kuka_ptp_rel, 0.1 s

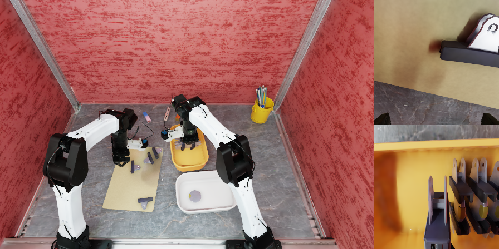R joints 30 133 127 -78 1 -67, 408 -71 115, 9 3 -100, 99 14 9, 7. L joints -16 118 92 -70 -10 56, 357 229 69, -6 20 -98, -96 -29 0, 79. Camera -128 -62 888, 63 0 -77, 0 -100 0

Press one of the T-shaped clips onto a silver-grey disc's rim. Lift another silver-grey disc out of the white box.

R: PTP_REL {A1 -0.15, A2 1.55, A3 0.48, A4 0.00, A5 -0.31, A6 0.05}
R: GRIP(0.0)
L: PTP_REL {A1 -0.15, A2 0.01, A3 -0.37, A4 0.40, A5 -0.33, A6 0.08}
L: GRIP(78.8)
